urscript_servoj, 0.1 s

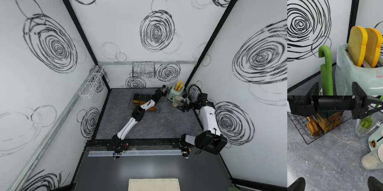R joints -21 71 68 -62 -45 -56, 287 -288 246, 53 54 -65, 71 -70 -1, 85. L joints -44 162 141 22 2 -3, 549 -225 186, 71 -71 3, -71 -70 4, 45. Camera -129 65 889, 64 -1 -77, -2 -100 0
servoj([-0.3730, 1.2339, 1.1825, -1.0866, -0.7773, -0.9743]) # right
rq_move(21) # right
servoj([-0.7618, 2.8225, 2.4683, 0.3820, 0.0312, -0.0524]) # left
rq_move(131) # left

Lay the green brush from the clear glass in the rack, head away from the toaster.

servoj([-0.7565, 2.8455, 2.5112, 0.3380, 0.0272, -0.0513]) # left
rq_move(253) # left
